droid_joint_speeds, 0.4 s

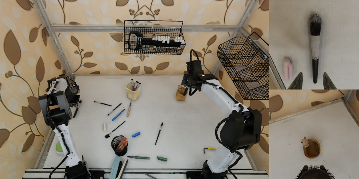R joints 10 99 89 -39 19 24, 470 -275 223, 67 -21 -71, -33 -94 -4, 19. L joints 21 128 106 -66 0 25, 413 460 51, 2 1 -100, -8 -100 -2, 33. Camera -141 44 857, 66 1 -75, 1 -100 -1

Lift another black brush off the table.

[-0.16, 0.36, 0.22, 0.24, -0.08, -0.05, 1.00, 0.02, 0.00, -0.31, 0.16, -0.01, 0.00, 0.63]
